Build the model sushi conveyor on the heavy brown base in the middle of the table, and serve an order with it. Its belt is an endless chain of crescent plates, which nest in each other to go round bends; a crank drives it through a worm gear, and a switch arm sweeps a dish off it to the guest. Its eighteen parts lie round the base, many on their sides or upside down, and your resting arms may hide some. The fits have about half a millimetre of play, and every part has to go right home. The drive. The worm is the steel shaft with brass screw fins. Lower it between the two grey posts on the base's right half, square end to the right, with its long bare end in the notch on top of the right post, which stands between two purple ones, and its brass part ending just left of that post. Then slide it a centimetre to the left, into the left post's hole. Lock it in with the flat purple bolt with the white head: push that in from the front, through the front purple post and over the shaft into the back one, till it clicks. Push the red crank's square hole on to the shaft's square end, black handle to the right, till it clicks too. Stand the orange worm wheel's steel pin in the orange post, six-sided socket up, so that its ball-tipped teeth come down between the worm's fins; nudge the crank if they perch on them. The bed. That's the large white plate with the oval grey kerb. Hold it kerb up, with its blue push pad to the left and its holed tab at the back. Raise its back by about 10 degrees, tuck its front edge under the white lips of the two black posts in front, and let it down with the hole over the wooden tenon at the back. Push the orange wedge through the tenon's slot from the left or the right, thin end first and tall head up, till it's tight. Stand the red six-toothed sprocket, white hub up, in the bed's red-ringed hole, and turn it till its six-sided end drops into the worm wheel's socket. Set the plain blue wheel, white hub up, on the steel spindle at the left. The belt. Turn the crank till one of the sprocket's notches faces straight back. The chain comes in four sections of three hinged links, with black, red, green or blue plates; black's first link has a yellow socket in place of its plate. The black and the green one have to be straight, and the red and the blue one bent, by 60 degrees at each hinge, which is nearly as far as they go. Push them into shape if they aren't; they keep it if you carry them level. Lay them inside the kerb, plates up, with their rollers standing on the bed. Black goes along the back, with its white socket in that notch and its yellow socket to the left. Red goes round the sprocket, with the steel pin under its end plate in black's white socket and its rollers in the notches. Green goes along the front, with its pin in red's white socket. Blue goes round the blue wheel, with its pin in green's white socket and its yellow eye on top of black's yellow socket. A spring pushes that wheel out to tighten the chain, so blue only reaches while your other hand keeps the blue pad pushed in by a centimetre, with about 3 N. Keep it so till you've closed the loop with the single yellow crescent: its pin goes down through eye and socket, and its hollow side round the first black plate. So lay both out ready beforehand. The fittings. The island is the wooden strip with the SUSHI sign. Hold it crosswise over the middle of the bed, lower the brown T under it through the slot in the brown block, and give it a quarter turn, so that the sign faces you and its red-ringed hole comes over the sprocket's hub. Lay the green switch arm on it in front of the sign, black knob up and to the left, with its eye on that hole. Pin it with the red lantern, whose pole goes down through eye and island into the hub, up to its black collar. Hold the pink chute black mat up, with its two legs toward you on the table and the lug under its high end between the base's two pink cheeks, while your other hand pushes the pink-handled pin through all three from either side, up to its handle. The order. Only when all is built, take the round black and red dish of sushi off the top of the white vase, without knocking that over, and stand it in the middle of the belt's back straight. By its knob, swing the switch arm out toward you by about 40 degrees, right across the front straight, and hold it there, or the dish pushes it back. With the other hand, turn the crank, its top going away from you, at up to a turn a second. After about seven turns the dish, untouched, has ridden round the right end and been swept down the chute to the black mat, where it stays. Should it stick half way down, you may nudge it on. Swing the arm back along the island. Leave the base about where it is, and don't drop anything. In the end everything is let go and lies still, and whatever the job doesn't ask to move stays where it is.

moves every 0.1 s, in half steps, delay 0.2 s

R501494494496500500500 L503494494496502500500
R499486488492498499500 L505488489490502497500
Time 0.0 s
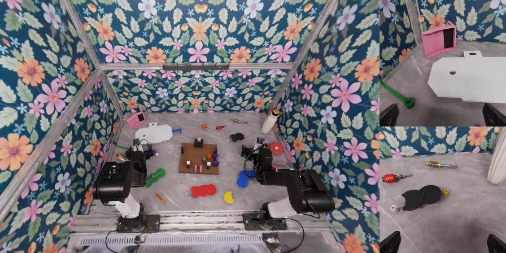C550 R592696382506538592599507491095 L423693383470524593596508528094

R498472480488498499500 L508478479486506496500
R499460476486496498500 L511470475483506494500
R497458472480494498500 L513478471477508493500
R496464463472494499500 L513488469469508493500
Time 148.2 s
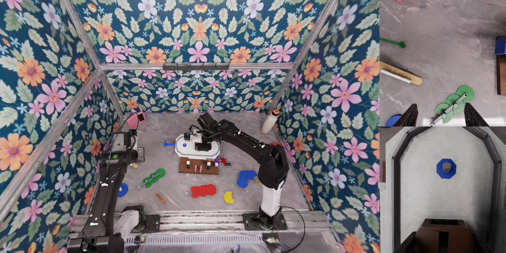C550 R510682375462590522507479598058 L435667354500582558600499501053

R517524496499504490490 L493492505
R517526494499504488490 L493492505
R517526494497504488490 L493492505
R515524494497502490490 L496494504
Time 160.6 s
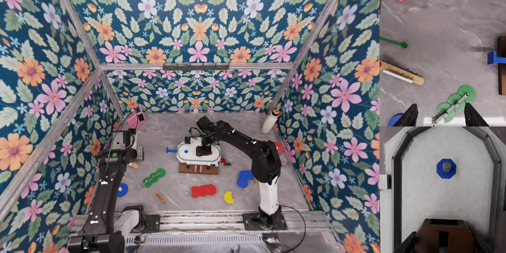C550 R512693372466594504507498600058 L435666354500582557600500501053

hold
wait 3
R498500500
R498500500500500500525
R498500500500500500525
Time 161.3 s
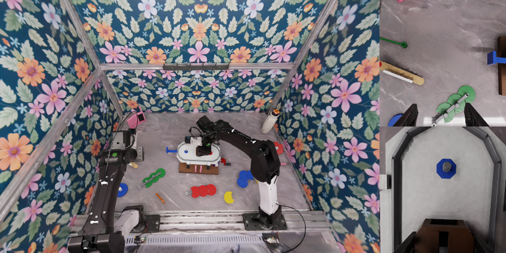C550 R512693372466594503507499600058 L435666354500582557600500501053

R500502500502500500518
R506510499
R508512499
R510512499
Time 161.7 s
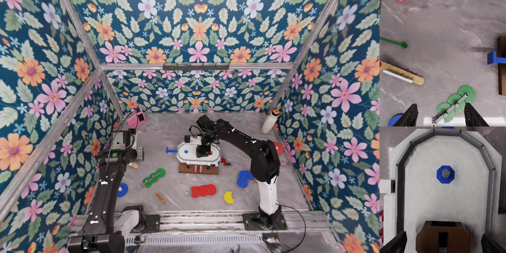C550 R511692372463593503507500600082 L435666354500582557600500501053

R510512499501500494500
R510512499501500494500
R510512499501500494500
R510512499501502494500
R510512499503502494500
R510514499503502492500
R510514501503502492500
R510514501503500494500
R512514501503502494500
R512514501503502492500
R512514501503502492500
R512514501503502492500
R512514501503502492500
R514502500503502492500 L507512489492492497500
R518490500503502492500 L515524475485486494500
R522478500503502494500 L527544453471472487500
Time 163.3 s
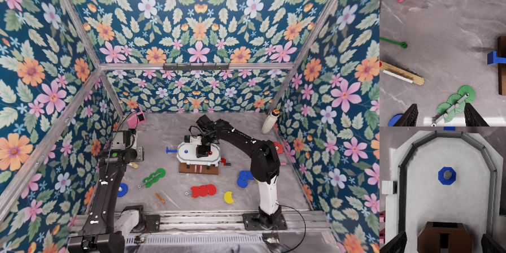C550 R510692372463593502507500600082 L435666354499582557600500501053

R524466501503502494500 L535562435460462484500
R528456499503502494500 L540584414444450478475
R532446499503502494500 L541602398432440475475
R532446497503500494500 L545612382424432474487
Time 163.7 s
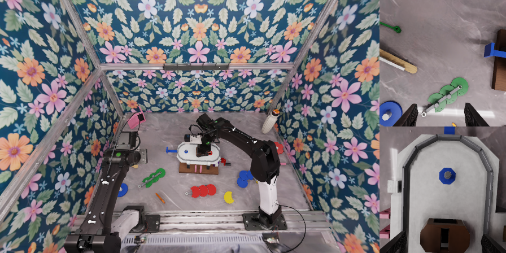C550 R511688371463593502506500600082 L441671348500589545599493513041

R535452496503500494500 L548610376422428473500
R545462491503508494500 L547600378426430474500
R554470488503516494500 L547590384430434474500
R570470483504528496500 L545576396438442477500
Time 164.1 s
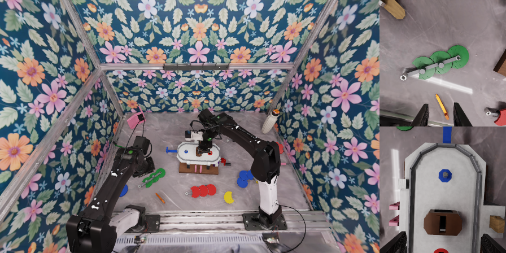C550 R512681372463593502507500600082 L448687334504599513589491544028

R584472483506540499500 L544566406444448480500
R602470483508554499500 L538558426455460485500
R612466490512564501500 L531554441467470488500
R628466492514576502500 L522546460479482494500
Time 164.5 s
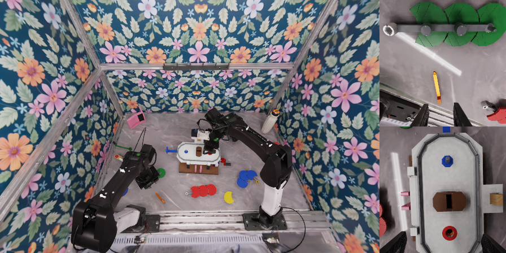C550 R523675367462592507520501598082 L454698322514598489575496566028

R638468491516584504500 L515538469486488496500
R648474490516590504500 L510524479490494499500
R652480490516592504500 L504516478490496499500
R654490491514594504500 L502510478490496501500
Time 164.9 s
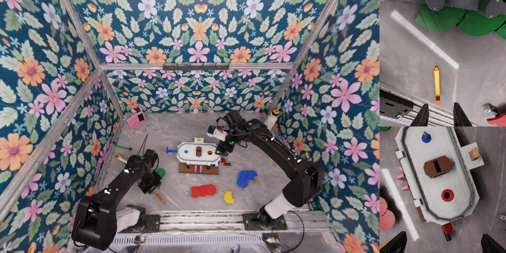C550 R542667363464590526554498584082 L456703319518597486570497571028

R654498489512596503500 L501510476488498501500
R646508488512590503500 L499510474488498503500
R640512487510586503500 L499510472488498503500
R626516490510576501500 L499510472488498503500
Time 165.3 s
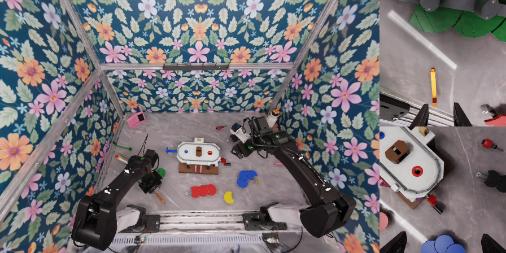C550 R564663359475586544585498552082 L457704320519597487570496571028

R615518492508570501500 L499510472488498503500
R597520494508558499500 L497510472488498503500
R585522495506550499500 L497510472486498502500
R569520497506540497500 L497510472486500502500
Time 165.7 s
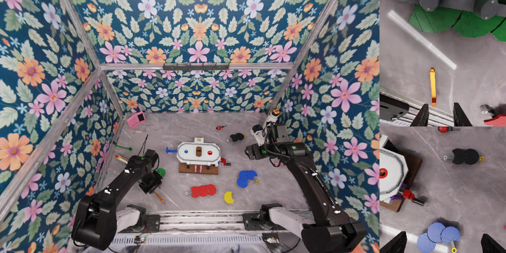C550 R581664356487584553598502520082 L457704320519597488570496572028

R556520500507532495500 L497510472488500503500
R542518503505524492500 L497510472488500503500
R532516505503518492500 L497510472488500503500
R527512507503514490500 L497510472488500503500
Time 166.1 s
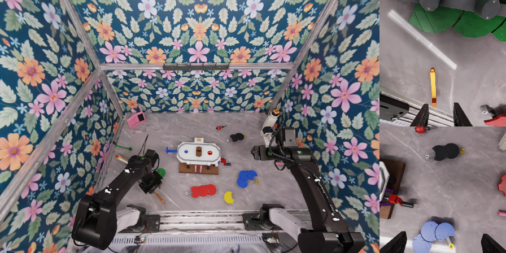C550 R587665355493583556600504507082 L457704320518597487570496572028

R526514505503512490500 L497510472488500503500
R526514505503512490500 L497510472488500503500
R526514505503512490500 L497508472488498503500
R526514505503512490500 L499506476488498501500
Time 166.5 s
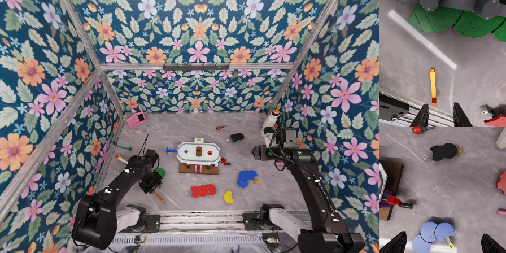C550 R587665355493582556600504506082 L457704320518597487570497571028

R526514505503510490500 L498504482490498501500
R526514505503510490500 L498502482492498501500
R522510502501510492500 L498502484492500501500
R520506504503508492500 L498502484492500501500
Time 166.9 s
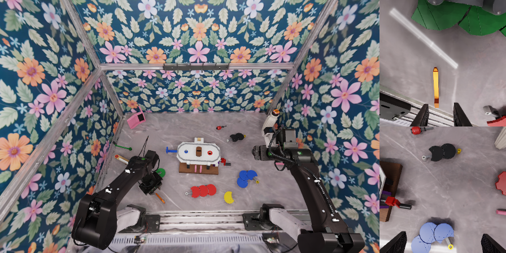C550 R588666355494582556600504505082 L457705319518597485570498572028

R518506504503508492500 L498502484492500501500
R518508504503508492500 L498502484492498501500
R518508502503508492500 L498502484492500501500
R518508502501508492500 L498502484494500501500
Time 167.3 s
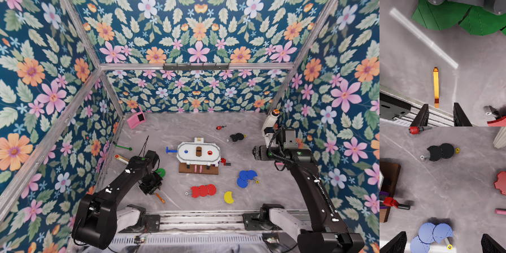C550 R588665355495582557600503504082 L457705319518597485570498572028

R518508502501508494500 L498500486494500501500
R518508502501506494500 L498500486494498501500
R516508502501506494500 L499500488
R514508502501506494500 L499500488
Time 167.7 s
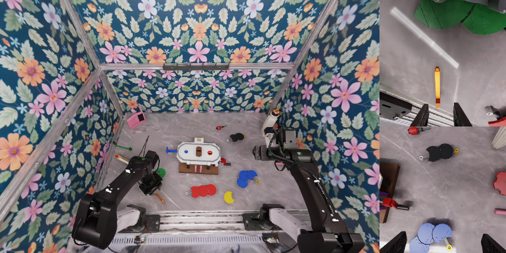C550 R589665355495582557600503504082 L457705318518597484570499572028

R514508502501506494500 L499500488
R514508502501506494500 L499500488
R516508502501506494500 L499500488
R514508502501506494500 L499500490
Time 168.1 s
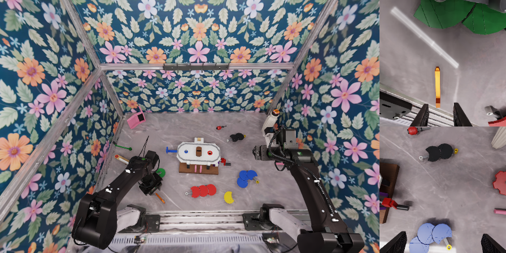C550 R589665355496582557600503504082 L457705318518597484570499572028

R514508502501506494500 L499500492
R514508502501506494500 L498500496
R516508502501506494500
R514508502501506494500
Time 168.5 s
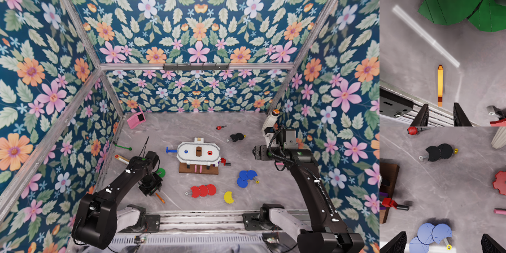C550 R589665355496582557600503504082 L457705317518597482569500572028

R512508501501504494500
R512508501501504494500
R512508501501504494500 L502518496
R512506501501504494500 L507536493
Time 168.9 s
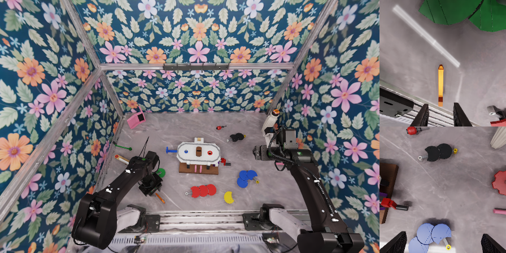C550 R589666355496582557600502503082 L457705317518597482569501572028

R512506501501504494500 L511548495
R512506501500504496500 L513548505506500499500
R510506501500504496500 L514540516510500497500
R510506501500504496500 L514534520510500497500
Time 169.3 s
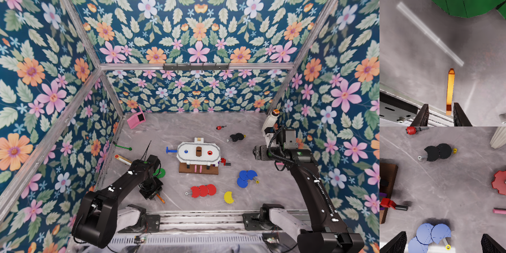C550 R589666355496582557600502503082 L457711312516596478570505571028

R510506501500504496500 L512522521510498497500
R510506501500504496500 L510512519508498497500
R510506501 L508504519508498497500
R508506501 L506502517506500497500
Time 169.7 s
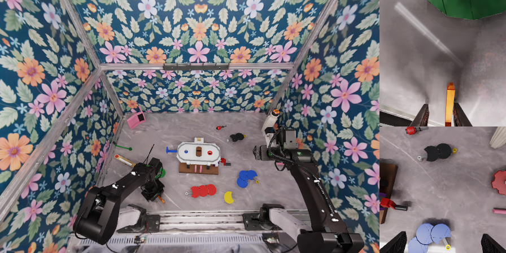C550 R589666356497582557600502503082 L458715313517596480570503572028

R506504501 L505502513506500499500
R506502501 L505502513
R504502500 L505502513
L503502510
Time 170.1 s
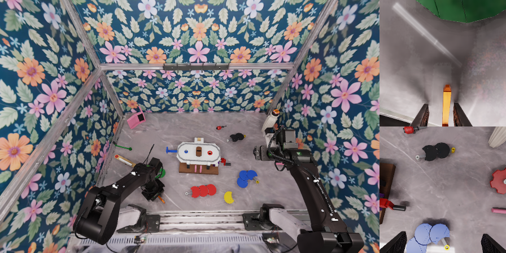C550 R590666356498582557600501502082 L458715313517597481569502572028

R504500500 L503502510
R504500500 L503502510
R504500500 L503502512
L503502512
L503502510
L503502510
L503500510
L503500510
L503500510
L503500510
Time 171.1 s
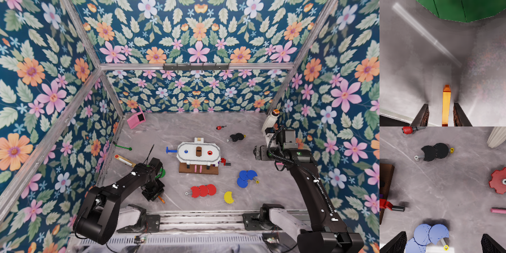C550 R590666356499582557600501501082 L458715313517597481569502572028

L503502510
L503500510
L501500508
L501500508
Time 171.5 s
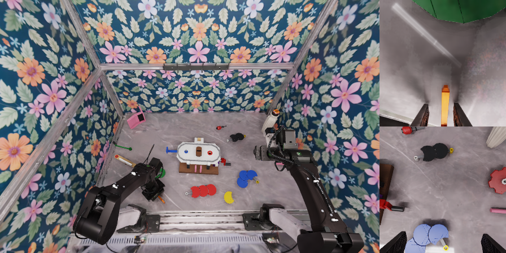C550 R590666356499582557600500501082 L459715314518597481569501572028

L501500506
L501500506
L501500506
L501500506
L501500506
L499500506
L500500504
hold
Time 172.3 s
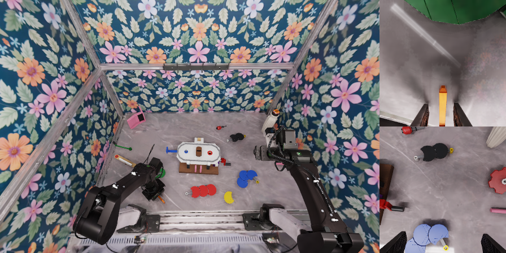C550 R590666356499582557600500501082 L459715314518597482569501572028

hold
L500500502500500500471
L500500502500500500471
L500500502500500500490
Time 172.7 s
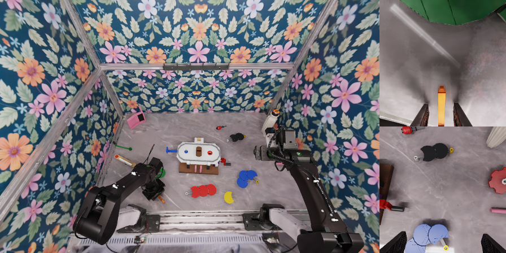C550 R590666356499582557600500501082 L459716314518597482569500572010

L500500502500500500494
L500500502500500500494
L500500502500500500494
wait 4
R481498494500492498500 L500482502
R463496486498486498500 L500464502
R434492475496474498500 L500450500
R418492463494468497500 L498446496
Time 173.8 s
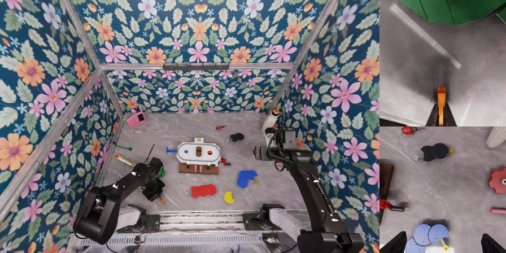C550 R588666355498582558600500504082 L459714315518597482569500572006

R404488455492464495460 L509454493494498495494
R399482451493462493460 L519462494489496493494
R397476451493462493460 L538462502485494486494
R399474453493464493480 L553458508480490482494
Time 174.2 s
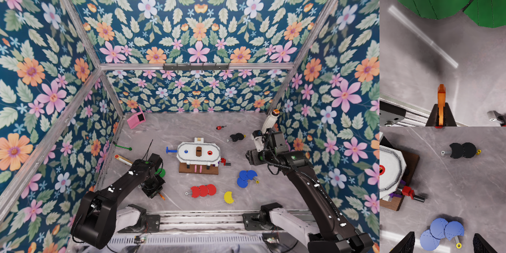C550 R571665349486583553596499527043 L460708317520597484569498572006

R396480455491462493489 L575448514477488475494
R391482452491460491500 L588440520473484469494
R385482449491458491500 L604430523470480465494
R379478449491456491500 L612424524466478460494
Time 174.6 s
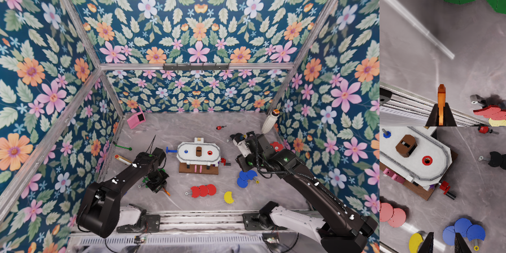C550 R552662341474585545585498552023 L470701322530593478566497575006

R381476451493456491500 L612424522464478460494
R382478453493456491500 L607426520464478460494
R394480456495458491500 L595432514466480464494
R402482459495460491500 L585436511467482468494
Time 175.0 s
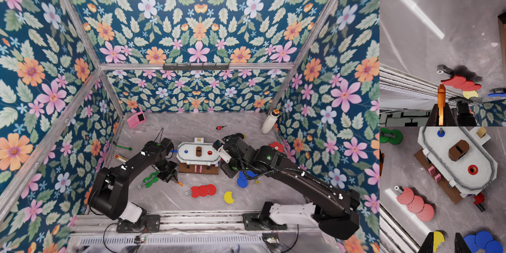C550 R530659332466588534568498573023 L487692329548583471559495581006

R421498467495466493500 L572442508471486473494
R432512475495472493500 L564448507475488475494
R455532487497482494500 L548458503478490480494
R462538500498488498500 L540464502482492484494
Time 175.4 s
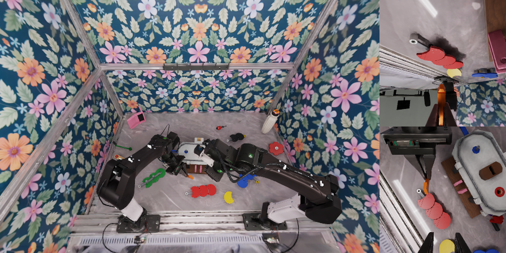C550 R516659327464590526555498584023 L498685333560572466552496585006

R469534505500492502500 L528474499487494487494
R475534503498492500500 L520480498491496491494
R482524502498494500500 L513484495493498491494
R484516502 L511486495495498493494
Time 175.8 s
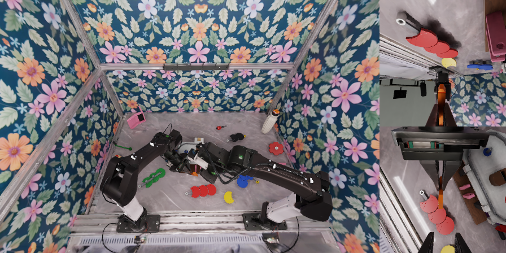C550 R512663328464590525552498585023 L501683334564567464550499587006

R490512501 L510486497495498493494
R494510499 L510486497495498493494
R496512498498496496500 L510486497497500494494
R496512498498496496500 L508486497497500494494
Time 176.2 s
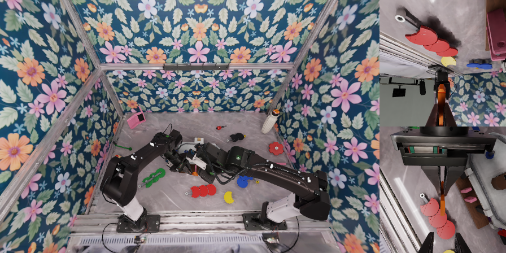C550 R511664328462589525552498585023 L502682333565567464549500587006

R496512498498496496500 L508488497497500494494
R496512498498496496500 L508488497497500494494
R496514498496494496500 L508488497497500494494
R496514496496494496500 L508488497497500494494
R496514498496496496500 L508488497497500494494
R496512498498496496500 L508488497496500496494
R498512498498496496500 L506490499
R496512498498496496500 L504494498
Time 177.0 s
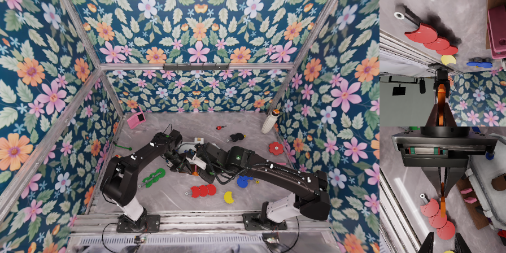C550 R511664328462589525552498586023 L502682333566565463549499587006

R496512498496496496500 L502498496
R496512498496496496500
R496512498496496496500
R498512498498496496500
R498512498498496496500
R498510498
R498510498
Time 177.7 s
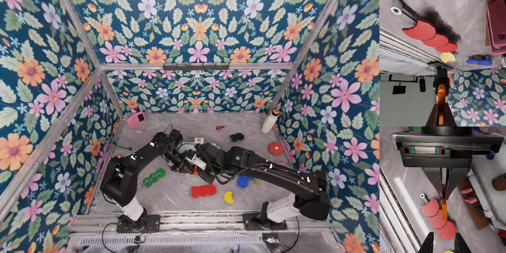C550 R511664328462589524551498586023 L503681333567565463549499587006

R498510498
R498508498
R498506498
R498506498
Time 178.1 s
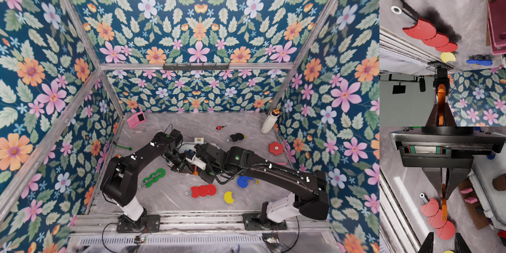C550 R510665328463590524551498586023 L503681333567565463549499587006

R498506498
R494518503
R489530509496496498500
R485540510496494498500
R483542512496494498500
R481534510
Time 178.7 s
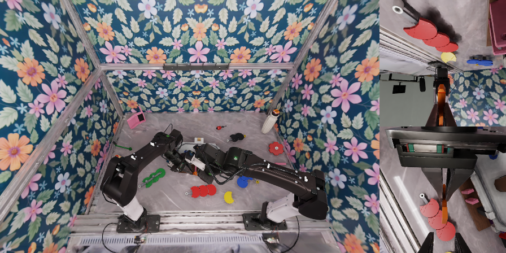C550 R510668329463590523550498587023 L503681333567565463549500587006

R481528508
R483522506
R485522506
R489516505
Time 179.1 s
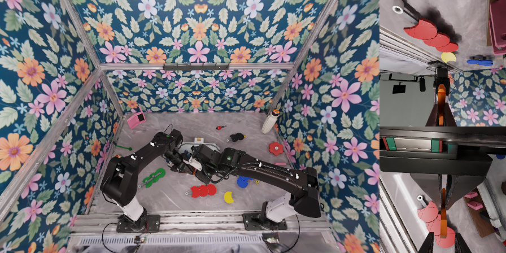C550 R508673330464591522549499587023 L503681333567565463549500587006

R492510503
R496506500
R498504500
R498506500
